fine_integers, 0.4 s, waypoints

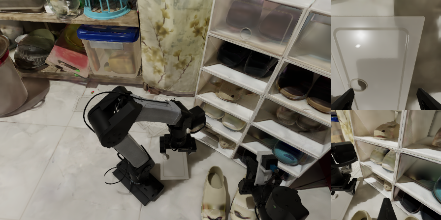R 208 26 207, 70 70 -15, 71 -70 0, 0. L 170 267 28, 1 0 -100, 69 -72 1, 92. Camera -196 5 786, 50 45 -74, 67 -74 0
20837,2576,20711,-19032,-7941,-16403,0,17022,26699,2758,29071,11740,116,9247

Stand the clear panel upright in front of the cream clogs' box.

20837,2580,20717,-19031,-7931,-16398,0,16928,26416,817,29126,11669,-19,9366
